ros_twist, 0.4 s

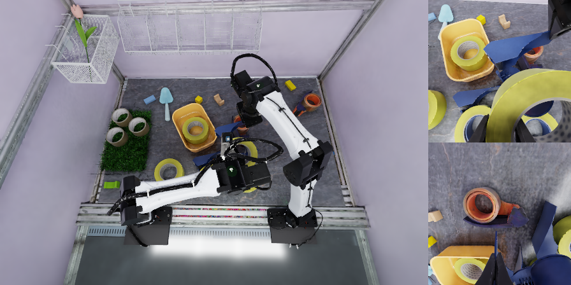R 371 -110 179, 16 -2 -99, -92 -36 -14, 3. L 209 -23 214, 70 8 -71, 11 -99 -1, 28. Camera 0 0 851, 38 3 -93, 2 -100 -3

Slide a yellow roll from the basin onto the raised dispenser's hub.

right_twist: {linear: {x: 0.000, y: 0.000, z: 0.000}, angular: {x: 0.00, y: 0.00, z: 0.00}}
right_gripper: {position: 0.000}
left_twist: {linear: {x: 0.011, y: 0.002, z: -0.018}, angular: {x: 0.00, y: 0.00, z: 0.00}}
left_gripper: {position: 0.000}
